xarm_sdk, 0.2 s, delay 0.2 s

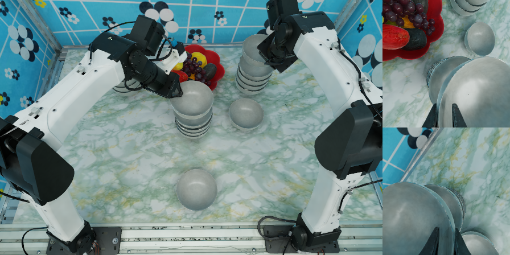R 501 -255 183, 48 -17 -86, -72 -64 -28, 17. L 382 40 182, 17 -49 -86, -56 -76 32, 16. Camera 4 -2 711, 45 0 -89, -1 -100 -1
right.set_servo_cartesian([501.0, -255.2, 182.8, -162.1, -25.5, -56.2])
right.set_gripper_position(157)
left.set_servo_cartesian([382.1, 40.3, 181.9, 159.7, -24.0, -28.0])
left.set_gripper_position(151)

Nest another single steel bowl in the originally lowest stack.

right.set_servo_cartesian([501.9, -258.7, 183.7, -162.3, -25.9, -56.4])
right.set_gripper_position(0)
left.set_servo_cartesian([392.6, 37.9, 183.4, 161.2, -25.5, -27.1])
left.set_gripper_position(0)
